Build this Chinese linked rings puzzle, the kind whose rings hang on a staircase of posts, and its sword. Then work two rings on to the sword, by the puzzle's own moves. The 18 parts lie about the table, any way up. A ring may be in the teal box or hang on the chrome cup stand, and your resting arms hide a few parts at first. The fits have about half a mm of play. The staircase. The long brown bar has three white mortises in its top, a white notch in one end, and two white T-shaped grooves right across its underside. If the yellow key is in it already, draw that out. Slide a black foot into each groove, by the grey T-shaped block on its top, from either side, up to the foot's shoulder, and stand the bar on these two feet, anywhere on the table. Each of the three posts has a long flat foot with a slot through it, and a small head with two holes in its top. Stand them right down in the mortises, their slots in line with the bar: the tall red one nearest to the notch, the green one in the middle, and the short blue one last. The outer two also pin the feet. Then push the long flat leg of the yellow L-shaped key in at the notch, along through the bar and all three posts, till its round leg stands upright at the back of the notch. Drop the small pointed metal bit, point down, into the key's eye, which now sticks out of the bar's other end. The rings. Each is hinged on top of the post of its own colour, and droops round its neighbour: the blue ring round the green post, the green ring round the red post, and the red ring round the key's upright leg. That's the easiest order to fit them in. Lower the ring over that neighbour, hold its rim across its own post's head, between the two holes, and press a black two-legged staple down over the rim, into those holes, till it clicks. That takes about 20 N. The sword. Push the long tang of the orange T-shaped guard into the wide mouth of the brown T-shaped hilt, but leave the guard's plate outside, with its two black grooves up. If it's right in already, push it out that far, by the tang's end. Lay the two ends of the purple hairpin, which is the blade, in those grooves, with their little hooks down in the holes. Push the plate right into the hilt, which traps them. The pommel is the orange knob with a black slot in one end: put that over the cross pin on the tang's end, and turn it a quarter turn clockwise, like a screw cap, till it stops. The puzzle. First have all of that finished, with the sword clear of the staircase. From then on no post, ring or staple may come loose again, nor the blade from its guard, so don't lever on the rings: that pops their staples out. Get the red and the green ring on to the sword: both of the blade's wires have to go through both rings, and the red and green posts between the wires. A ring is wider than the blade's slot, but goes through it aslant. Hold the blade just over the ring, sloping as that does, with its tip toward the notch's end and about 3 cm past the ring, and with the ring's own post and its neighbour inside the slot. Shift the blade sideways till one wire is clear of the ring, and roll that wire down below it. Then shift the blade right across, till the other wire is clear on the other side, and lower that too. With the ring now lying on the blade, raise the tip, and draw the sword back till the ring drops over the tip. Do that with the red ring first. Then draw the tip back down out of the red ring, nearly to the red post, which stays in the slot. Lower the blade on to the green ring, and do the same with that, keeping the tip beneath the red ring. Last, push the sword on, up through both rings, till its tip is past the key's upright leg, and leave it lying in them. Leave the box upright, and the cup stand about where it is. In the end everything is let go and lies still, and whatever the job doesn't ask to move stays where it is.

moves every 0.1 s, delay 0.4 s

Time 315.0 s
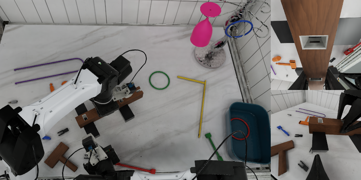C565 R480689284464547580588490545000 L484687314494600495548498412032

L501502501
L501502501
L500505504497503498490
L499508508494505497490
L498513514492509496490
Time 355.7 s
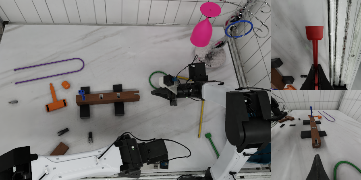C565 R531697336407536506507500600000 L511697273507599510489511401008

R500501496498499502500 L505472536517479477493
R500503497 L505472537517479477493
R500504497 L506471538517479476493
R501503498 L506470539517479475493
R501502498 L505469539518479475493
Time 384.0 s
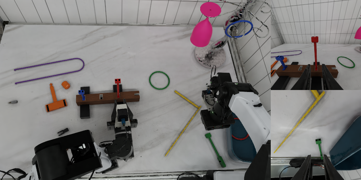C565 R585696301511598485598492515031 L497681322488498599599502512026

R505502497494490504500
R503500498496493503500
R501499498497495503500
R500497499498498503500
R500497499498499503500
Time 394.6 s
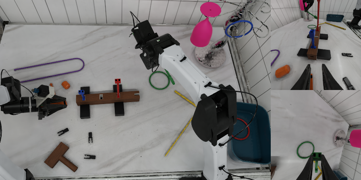C565 R535680369528581552582452530020 L448698326590536522524499403026

R455473513523501508490
R454472509524501510490
R460473507523502510490
R463474500523502512490
R465471494523502513490
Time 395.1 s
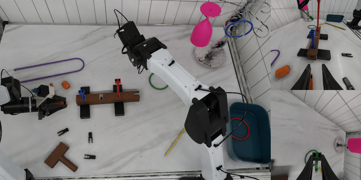C565 R521675372522572566584451525020 L448698326591536523524499403026

R469466492522502514490
R468453489524502517490
R469444486525503520490
R472444481524503521490
R474448478523503521490
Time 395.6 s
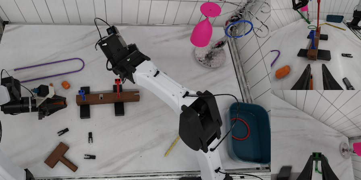C565 R505676369515562577586453520020 L448698326591535523524499403026

R477453476521503521490
R479456475520503521490
R481457473519503521490
R482456471519503522490
R483457467518503523490
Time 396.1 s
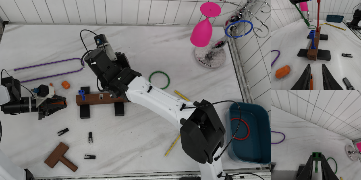C565 R493670359505550587591463516020 L448698326591535523524499403026

R484458464518503525490
R490461473515504522490
R492467473514504522490
R495472474513504522490
R497477474512504521490
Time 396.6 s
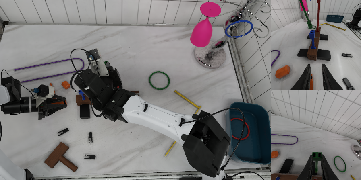C565 R485666346496539592596474515020 L448698326591535523524499403026

R498481479511503520490
R500483487510504519490
R504485493509504517490
R504481497508504515490
R503482497507503514490
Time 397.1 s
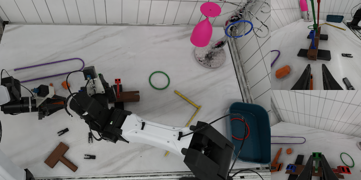C565 R480667334491530595598486514020 L448698326591535523524499403026

R502484498507503513490
R503488498506503511490
R503490498506503510490
R502492498505502509490
R502495497505502509490
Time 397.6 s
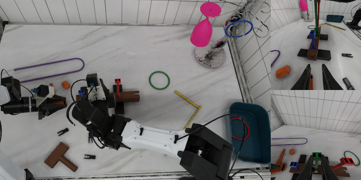C565 R480669332490526596599493512020 L448698326591535523524500403026

R501495498504502508490
R501495498504502507490
R501495498503502506490
R501495498503502506490
R501495498503502506490
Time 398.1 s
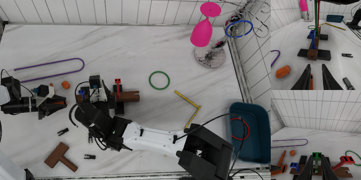C565 R481670332489523597599497512020 L448698326591535523524500403026

R501495498503502505490
R500495498503501505490
R500495499502501504490
R500496500501501503490
R500497500
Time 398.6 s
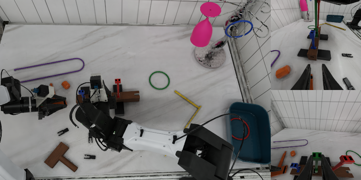C565 R481670332490522597599499511020 L448698326591535523524500403026

hold
hold
hold
hold
R499499501500500498490
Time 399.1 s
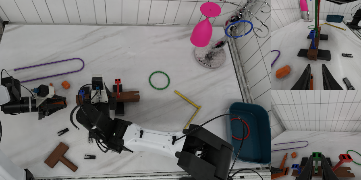C565 R481669331490520598600503509020 L448698326591535523524500403026

R498500501
R497501501499500496490
R497502501499501495490
R497502501499501495490
R499504500499501496490
R500505500499500496490
R500504500499500497490
R500504501499500497490
R499503501
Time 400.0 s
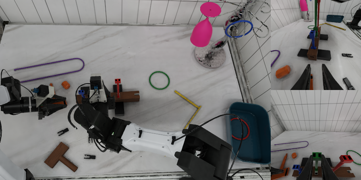C565 R481668331491520598600502509020 L448698326591535523524500403026

hold
hold
hold
hold
R501500500
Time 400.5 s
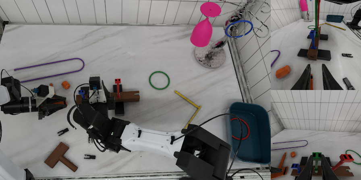C565 R481669331492521597600499509020 L448698326591535523524500403026

R502501500
hold
hold
R501501500
R501501500
R502502500
R501501500
R501502500
R501502500
R501502500
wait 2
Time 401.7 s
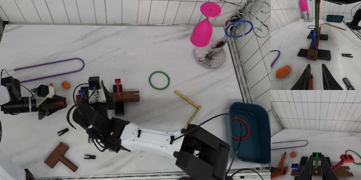C565 R480669331492521597600499509020 L448698326591535523524500403026

hold
R501502500499500499490
R500503500
R500505500
R500506500
R500508500499500497490
R499509500499500497490
R499510500499500497490
R499511500498500497490
R499513500498500496490
R499514500498500496490
R499514500498500496490
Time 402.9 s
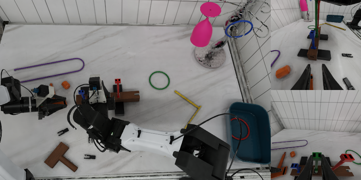C565 R481670331492521597600499509020 L448698326591535523524500403026

R499514500497499496490
R499514500497499495490
R498514500497499495490
R498514499497499495490
R499514499497499495490
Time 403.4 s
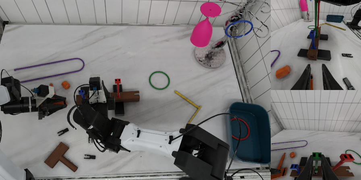C565 R481670332493520598600499508020 L448698326591535523524500403026

R499514499497498496490
R499514499497498496490
R500514499497498495490
R502514499497499495490
R503514499497499495490
R503515499497499495490
R503515499497499495490
R502515498497499495490
R501515498497498495490
R500515498497498495490
R500515498497498495490
R499515498497498495490
R498515498497498495490
R497515498497498495490
R496515499497498495490
R496515499497498496490
R496515498497498496490
R497515498497498496490
R498515498497497496490
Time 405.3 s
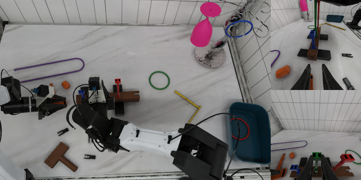C565 R480670332494520598600499507020 L448698326591535523524500403026

R499515498496497496490
R500515498496497496490
R501515499496498496490
R501515498496498496490
R500515498496497496490
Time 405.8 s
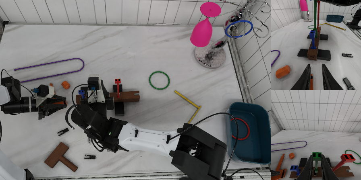C565 R480670332495519598600499506020 L448698326591535523524500403026

R500515498496497496490
R500515498496497496490
R500515497496497496490
R500515497496497496490
R500515497496497496490
R500515498496497496490
R500512497497497497490
R501509497497497497490
R501506497497497498490
R502504497497497498490
R502501497498497499490
R502498497498497500490
R502498497498497500490
R502498496498497500490
R502498496498497500490
R502498496498497500490
R502498497498497500490
R502498497498497500490
R502498497
R501498498
R501498499
R501498500
R501498500
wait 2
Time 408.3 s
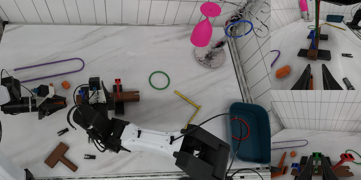C565 R480670331492521597600499509020 L448698326591535523524500403026

hold
R501499501
R502499502
R502499502
hold
hold
hold
R501499501500501500490
R502499502
R502499502
R502499502
R501499502
R501499502
R501499502
R501499502
R501499502
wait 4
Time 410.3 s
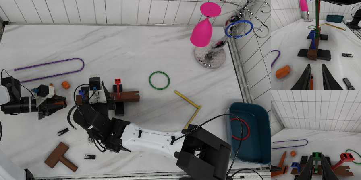C565 R481670331491522597600499509020 L448698326591535523524500403026

hold
R500501500
R499503500
R499505500500501499490
R499506500
R499508500
R499510500500501498490
R498511500
R498513500
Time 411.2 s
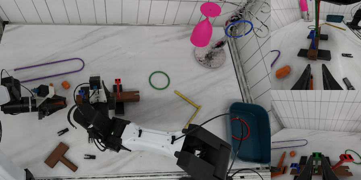C565 R481670331492522597600498509020 L448698326591535523524500403026

R498513500
R498513501
R498513500
R498513500
R498513500
R498513500
R497513500499499497490
R497512499498498497490
R497512499498498497490
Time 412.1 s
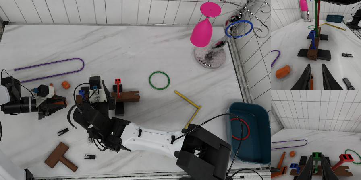C565 R481670332492522597600498508020 L448698326591535523524500403026

R497513499498498497490
R496513499498498497490
R495513499498498497490
R494514499498498497490
R494514499498498497490
R494514498498497497490
R494514498497497497490
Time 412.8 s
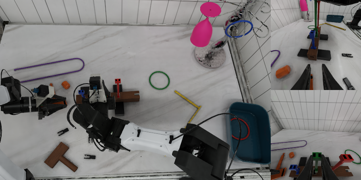C565 R481670332494521598600499507020 L448698326591535523524500403026

R495514498497497498490
R496515498497497497490
R498515497497497497490
R499515498497497497490
R500515498497498497490
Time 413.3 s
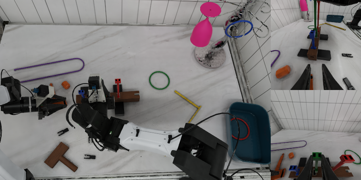C565 R481670332494520598600498506020 L448698326591535523524500403026

R501515498497498497490
R502515498497498497490
R502515498497498497490
R502515498497498497490
R502515498497498497490
R502515498497498497490
R501515498497498497490
R500515498497498497490
R498515497497497497490
R498515497497497497490
R499515498497497497490
R499514498497497497490
R499515498497497497490
R499514497497498497490
R499514498497498497490
R499514498497498497490
R499514498497498497490
R500511497498498498490
R500509497498498498490
R500506497498498499490
R500503497
R501500497499498500490
R501498497
R501498497
R501498497
R501498497
R501498497
R500498497
R500499497
R499498497
R499499497
R499499498
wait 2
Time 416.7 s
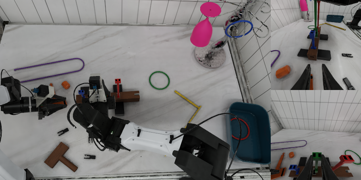C565 R481670332493521598600498508020 L448698326591535523524500403026

R499499499
R497499499500499501490
R497499499
R497499499
R497499499
R497499499
R497499499
R498499499
R498499499
R498499499
R498499499
R498499499
R498499499
R498499499
R498499499
R498499499
R499499500
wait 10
R499500500
R499502500
R499503501500500500490
R498504500
R498506501
R498508501500500499490
R498509501
R498510501499500498490
R498512501
R497513501
R497513501
R497513501
R498513501
R498513501
R498513501
R498513501499500497490
R498513501499500497490
R499513500499500497490
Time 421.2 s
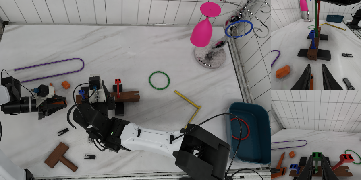C565 R481670332493521597600498508020 L448698326591535523524500403026

R499513500498500497490
R500513501498500497490
R502514501498500497490
R503514501498500497490
R503514501498500496490
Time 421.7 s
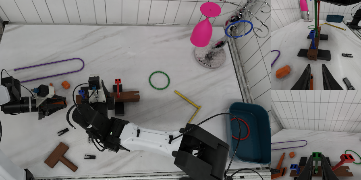C565 R481670332493521598600498507020 L448698326591535523524500403026

R503514501498500496490
R503515501498500496490
R502515501498500496490
R502515500498500496490
R500515500498500497490
R499515500498499497490
R498515500498499497490
R497515500498499497490
R496515500498499497490
R496515500498499497490
R496515500498498497490
R496514501498498497490
R497515501497498497490
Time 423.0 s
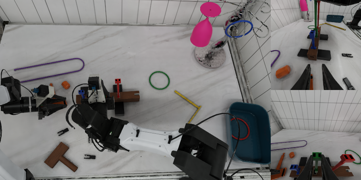C565 R480670332494520598600498507020 L448698326591535523524500403026

R498514501497498497490
R499515501497498497490
R501515501497498497490
R501515501497498497490
R500515501497498497490
R500515501497498497490
R500515501497498497490
R500515501497498497490
R500515501497498497490
R501515501497498497490
R500515501497498498490
R501512501498498498490
R501509500498498499490
R501506500
R502503500498498500490
R502500500
R502497500499498501490
R502498500
R502498500
R502498500
R502498500
R502498500
R503498500
R503498500
R502498500
R502498500
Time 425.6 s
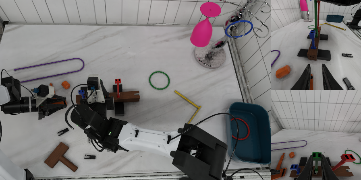C565 R480670332494520598600498507019 L448698326591535523524500403026

R504494501502503500490
R504494501502503500490
R503494501502503500490
R503494501502503500490
R503494501
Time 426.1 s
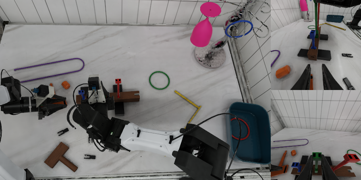C565 R480671331490523597599499511020 L448698326591535523524500403026

R503494501
R503494501
R503495501
R503495501
R502495501
R502496502
R502496502
R501497502
R500498501
R499498500
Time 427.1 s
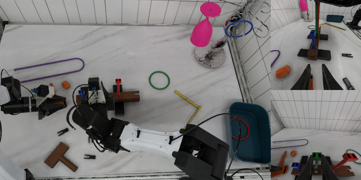C565 R480670331491522597600499509020 L448698326591535523524500403026

hold
R496500500499497502490
R496500500499497502490
R495500500499497502490
R495501500499497502490
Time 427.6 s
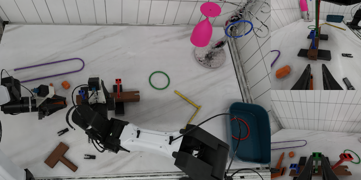C565 R481670331494520598600497507020 L448698326591535523524500403027

R494502500499497502490
R495502500
R496502500
R496502500
R497502500
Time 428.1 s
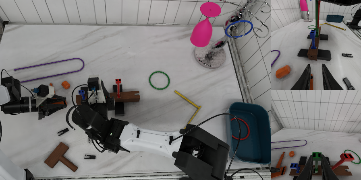C565 R481670331493521598600497508020 L448698326591535523524500403027

R497502500
R497502500
R498502500
R498501500
hold
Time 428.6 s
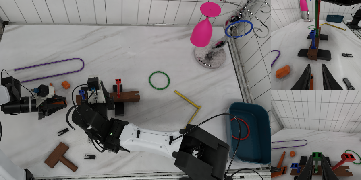C565 R480670331492521597600497509020 L448698326591535523524500403027

hold
hold
R504500501500503499490
R506499502500504498490
R506499502500504498490
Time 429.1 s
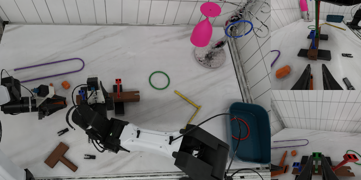C565 R479670331490522597599498510020 L448698326591535523524500403027

R506499502500503498490
R506501501500503498490
R505500501500503498490
R505500501500503498490
R505500501501503498490
R504500501
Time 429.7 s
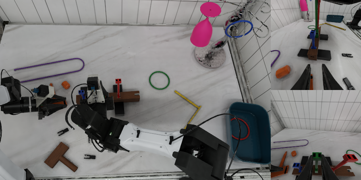C565 R479670331491522597600499510020 L448698326591535523524500403027

R503501501
R502501501
hold
hold
hold
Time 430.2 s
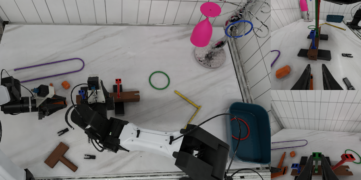C565 R480669331493521597600498507020 L448698326591535523524500403027

hold
hold
hold
R499502500
R499502500
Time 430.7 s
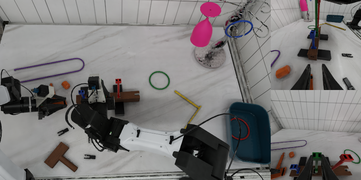C565 R481669331494521598600497506020 L448698326591535523524500403027

R500502500
R500503500
R500503499
R500503500
R500503500
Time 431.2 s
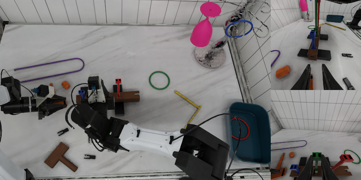C565 R481669331494521598600498507020 L448698326591535523524500403027

R500503499
R500503500
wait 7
R500502500
R500503500499500499490
R499504500
R499506500
R499507500499499498490
R499509500
R498510500498499497490
R498512500498500497490
R498513500498500496490
R499515500497500496490
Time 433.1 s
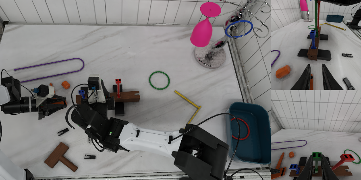C565 R481670331494521598600497507020 L448698326591535523524500403027

R498515500497499496490
R498515500497499496490
R498515500497499496490
R498515500497499496490
R498515500497499496490
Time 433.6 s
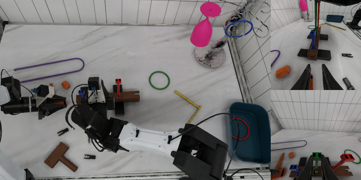C565 R481670332495520598600498506020 L448698326591535523524500403027

R498515500497499496490
R498515500497499496490
R498515500497499496490
R499515500497499496490
R501515500497499495490
R501516500497499495490
R502516500497499495490
R502516500497499495490
R502517500496499495490
R501517500497499495490
R500517500497499495490
R499516499497499495490
R498516499497498495490
R497516499497498495490
R496516499497498495490
R495516499497498496490
R495516499497498496490
R495516499496498496490
R495516499496497496490
R496516499496497496490
R497516498496497496490
R499516499496498496490
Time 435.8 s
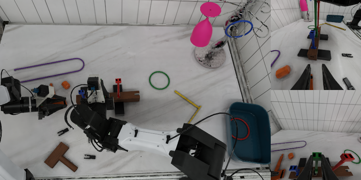C565 R480670332496519598600497504020 L448698326591535523524500403027

R500516499496498496490
R499516499496498496490
R499516499496498496490
R500516499496498496490
R499516499496498496490
R499516499496498496490
R499516499496498496490
R499516499496498496490
R500516499496498496490
R500514499496498496490
R500511498497498497490
R500509498497498497490
R500507498497498498490
R501505498497498499490
R501503498498498499490
R501500498498498499490
R501498498498498500490
R501498498498498500490
R501498498498498500490
R501498498498498500490
R501498498498498500490
R501498498
R501498497
R501498497
R501499497
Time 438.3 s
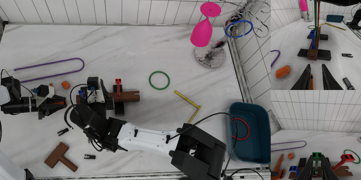C565 R480670332496520598600497505020 L448698326591535523524500403027

R501499498
hold
hold
R500497500
R500496500
